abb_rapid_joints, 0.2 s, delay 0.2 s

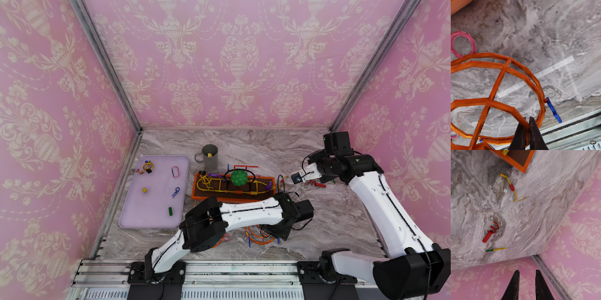R joints 9 71 71 -55 3 -109, 314 -270 240, 56 2 -83, 75 41 52, 18. L joints -73 129 109 -68 -2 -43, 130 -119 70, 6 -2 -100, -51 -86 -1, 5. Camera -120 58 882, 63 0 -78, 0 -100 0
T_ROB_R: MoveAbsJ [8.9,71.3,70.8,-55.1,2.9,-108.6], vmax, fine, tool0;
T_ROB_R: g_MoveTo 17.6;
T_ROB_L: MoveAbsJ [-73.5,128.7,109.2,-68.2,-2.5,-43.0], vmax, fine, tool0;
T_ROB_L: g_MoveTo 5.2;

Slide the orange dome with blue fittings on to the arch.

T_ROB_R: g_MoveTo 16.5;
T_ROB_L: MoveAbsJ [-73.6,128.0,109.3,-68.3,-2.5,-43.0], vmax, fine, tool0;
T_ROB_L: g_MoveTo 0.0;
